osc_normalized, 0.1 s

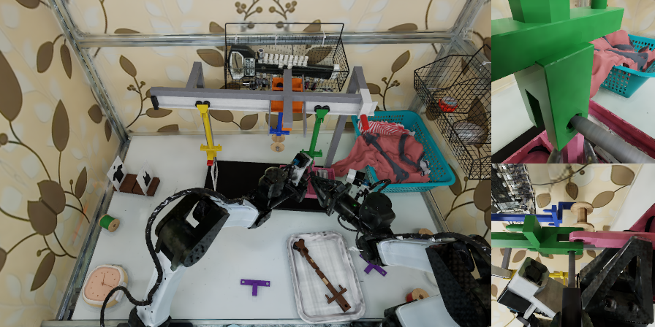R 361 -136 202, 77 64 1, 1 0 -100, 13. L 428 -132 148, 63 -75 -20, -77 -64 0, 14. Camera -115 49 881, 62 2 -78, 0 -100 -2

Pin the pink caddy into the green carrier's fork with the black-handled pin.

[-0.002, 0.011, 0.001, -0.001, 0.008, -0.006, 1.00, -0.006, 0.007, -0.004, -0.007, 0.003, -0.009, 1.00]
